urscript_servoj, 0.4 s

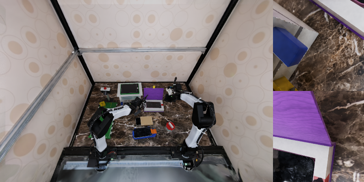R joints 3 107 75 -33 -21 7, 430 -221 88, 37 38 -85, 9 -92 -38, 0. L joints -40 104 64 -21 -14 18, 347 58 66, 52 -13 -84, -73 -59 -35, 29. Camera -130 60 887, 64 -1 -76, -1 -100 0
servoj([0.0573, 1.8687, 1.3106, -0.5773, -0.3609, 0.1205]) # right
rq_move(255) # right
servoj([-0.7033, 1.8085, 1.1100, -0.3645, -0.2394, 0.3198]) # left
rq_move(176) # left

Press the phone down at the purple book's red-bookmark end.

servoj([-0.7359, 1.9003, 1.2265, -0.3836, -0.2017, 0.3471]) # left
rq_move(201) # left
